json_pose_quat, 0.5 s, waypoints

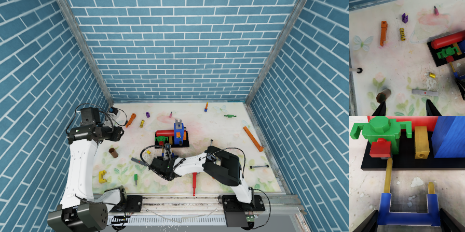R 242 80 27, 73 7 -68, 6 -100 -4, 75. L 279 322 262, 59 -15 -79, -24 -97 0, 48. Camera -123 35 861, 64 0 -77, 0 -100 -1
{"right": {"position": [0.242, 0.080, 0.027], "rotation": [0.028, -0.917, -0.018, -0.396], "gripper": 0.075}, "left": {"position": [0.279, 0.322, 0.262], "rotation": [0.040, 0.939, -0.115, 0.321], "gripper": 0.048}}

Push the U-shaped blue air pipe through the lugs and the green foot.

{"right": {"position": [0.242, 0.079, 0.030], "gripper": 0.034}, "left": {"position": [0.288, 0.303, 0.238], "rotation": [0.087, 0.915, -0.179, 0.351], "gripper": 0.049}}
